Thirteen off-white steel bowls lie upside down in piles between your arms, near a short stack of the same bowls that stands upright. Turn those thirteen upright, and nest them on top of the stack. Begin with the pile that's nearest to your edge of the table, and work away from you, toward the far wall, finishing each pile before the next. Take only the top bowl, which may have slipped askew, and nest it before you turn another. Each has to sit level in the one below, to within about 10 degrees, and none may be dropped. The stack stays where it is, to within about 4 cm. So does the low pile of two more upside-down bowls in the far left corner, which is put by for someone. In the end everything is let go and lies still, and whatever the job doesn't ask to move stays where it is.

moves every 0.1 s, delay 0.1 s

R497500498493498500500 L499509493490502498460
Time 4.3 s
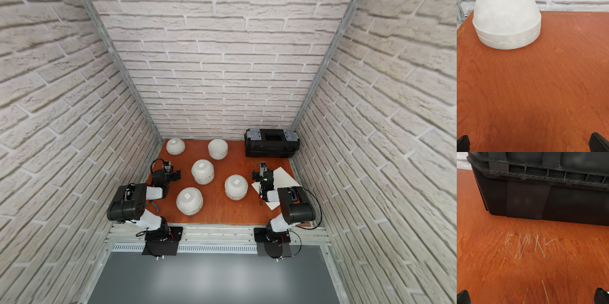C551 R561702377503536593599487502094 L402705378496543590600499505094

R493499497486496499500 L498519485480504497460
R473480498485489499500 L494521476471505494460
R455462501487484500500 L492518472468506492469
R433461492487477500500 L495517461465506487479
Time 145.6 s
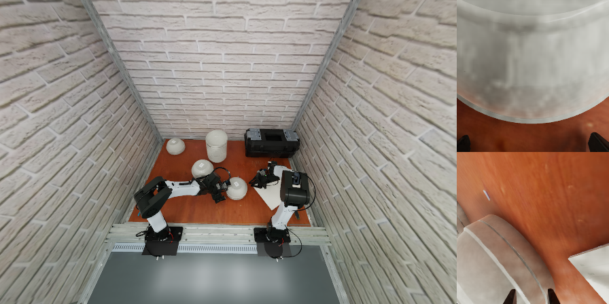C551 R538713352426567504561570463023 L496719340552583519534500406093

R495511501 L518489508501500496500
R498509501 L513491505501500496500
R498508499 L511492503500500497500
R498508498 L511493503
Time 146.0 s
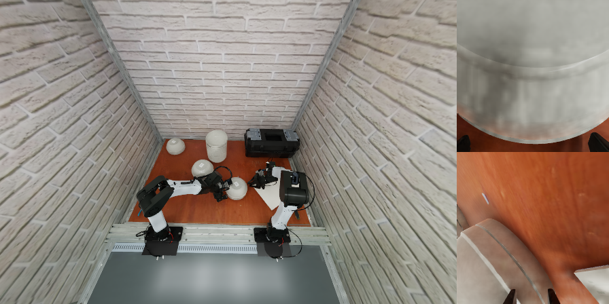C551 R537714352426567505561571465023 L498718341553583519534500406093

R498508497497500501500 L511493503
R498507497 L509494502
R498504497 L506496500
R499501499 L504498499
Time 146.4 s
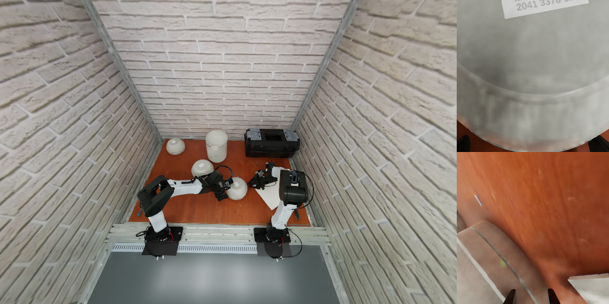C551 R537716352425566504560570463023 L500716342554582520535500406093

L503499499
hold
hold
hold
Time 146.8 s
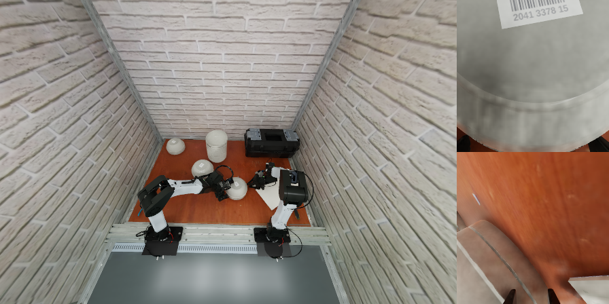C551 R537716352425566504560571463023 L501716342555581519534499406093

hold
R496500499500498500500 L507495502503501497500
R493500497500497500500 L515489503506502494500
R487497491498496503500 L523480508509502489500
R484494486495496506500 L528472513511502486500
R479492480492495509500 L537458517513503481500
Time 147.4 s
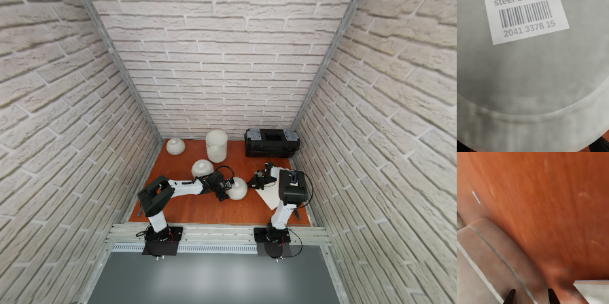C551 R536716351425566503561571464023 L502715342556580520534500406093

R474489475490495511500 L546444520516505475500
R475489475490495511500 L546444520516505476500
R475489475490495511500 L546444520516505476500
R475489475490495511500 L546444520516505476500
R475489475490495511500 L546444520516505476500
R475489475490495511500 L546444520516505476500
R475489475490495511500 L546444520516505476500
R475489475490495511500 L546444520516505476500
R475489475490495511500 L546444520516505476500
R475477473487499513500 L548433519517504472500
R475464471484502515500 L550421518518503469500
R477451470484506516500 L551404518522505462500
R479439469486509517500 L551387518527507455500
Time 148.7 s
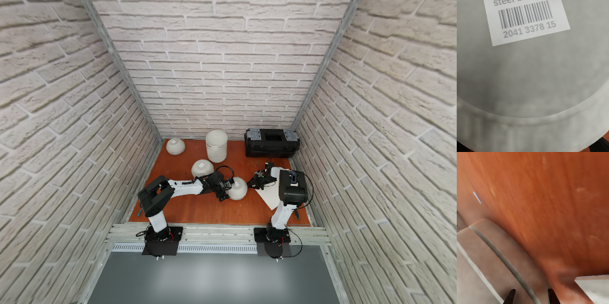C551 R536713351425566504559570460023 L502715342557580520534499406093

R480432471492511518500 L548372515532509448500
R481431474496512519500 L545363513535511444500
R480433474497512518500 L540360510536514442500
R481437474498512518500 L536357506536515441500
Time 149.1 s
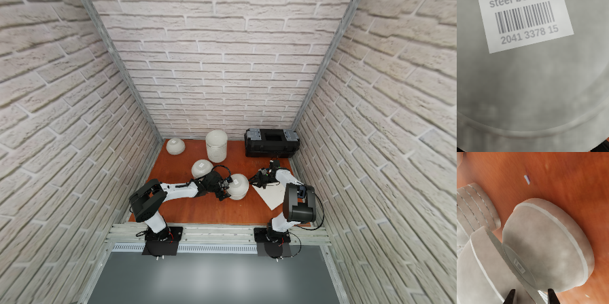C551 R536694350423560521548576456023 L505704342572564526533502406093

R480444475498512515500 L530355502536516442500
R481451476498512513500 L524352497536517442500
R481455481499513512500 L518354496535517443500
R482459485499513512500 L513357494534517445500
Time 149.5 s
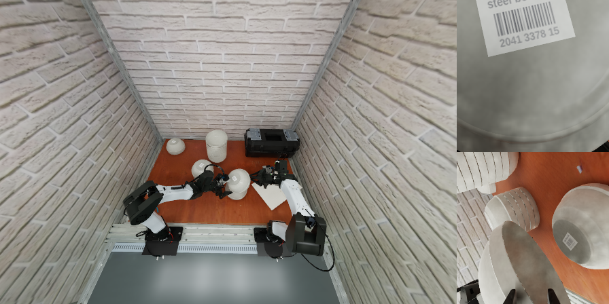C551 R534674347422548540533586460023 L507692343587541526528502404093

R482464489499514512500 L509357494533516447500
R483468494498515513500 L505357494533516448500
R482475499496516514500 L499356494532516450500
R481481502495516515500 L494356493531515452500
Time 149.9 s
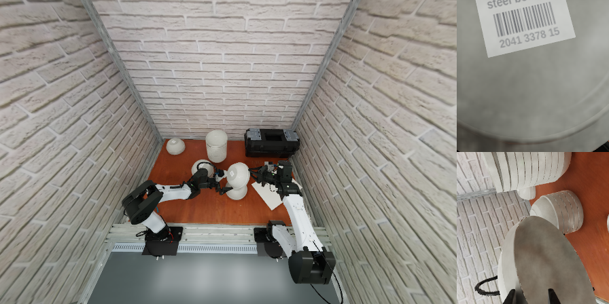C551 R528653346423530557517595473024 L508678344597516520521500402093

R478494510491516516500 L488361494529514456500
R477503516489516516500 L485363495528513458500
R473514520486515517500 L482367498527512462500
R471525522483514516500 L479371498526512465500
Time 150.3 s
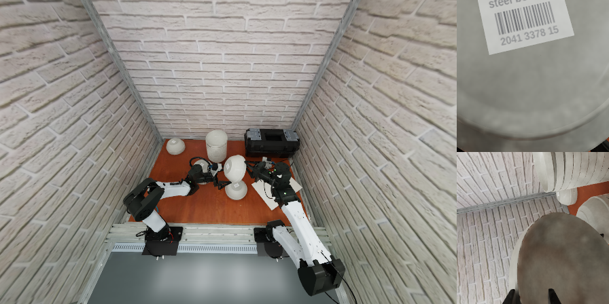C551 R520637349427507568493598483024 L506665348599497512512493401093

R468538523480512514500 L476378499524509470500
R465550523476509511500 L475384500524507473500
R465568517473504504500 L476392501525503476500
R464583512470499497500 L478398502527499477500
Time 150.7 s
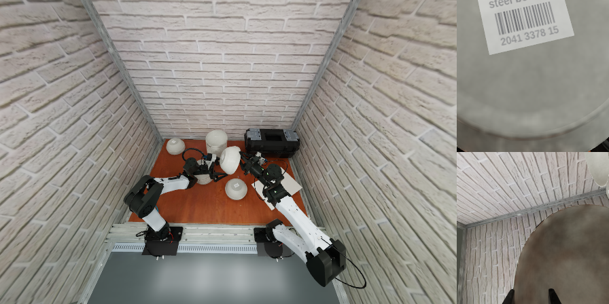C551 R512625354435483574466594492024 L501654352599489504502487401093

R471591507469496490500 L483406498528497478500
R476596503468494485500 L487411495529495478500
R478599500468493483500 L489413493530494478500
R478599499468492482500 L490414492531494478500
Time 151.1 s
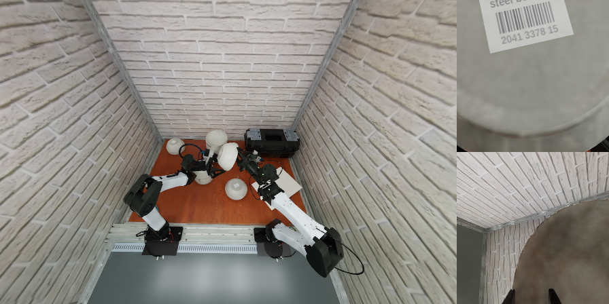C551 R511623357439477576458591493024 L499652354599488501499483401093

R478600499468491481500 L490415493531493479500
R478601499468491481500 L490416493531493479500
R478601499468491481500 L490416493531493479500
R478601499468491481500 L490416493531493479500
R479599499467491481476 L490416493531493479500
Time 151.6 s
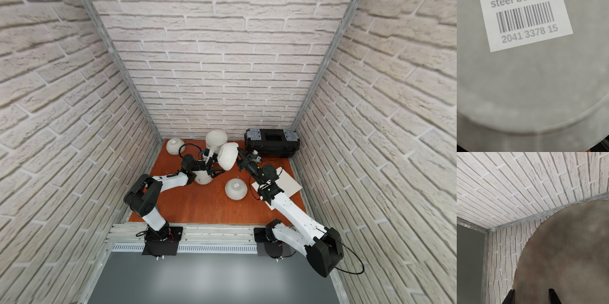C551 R511622356439476576457590494024 L499651354599487501499483401093

R480597500466490480476 L490417493531493479500
R479600500465490480490 L490416492531493479500
R478601499465489480494 L490416493531492479500
R485569501476493486494 L490433497527493483500
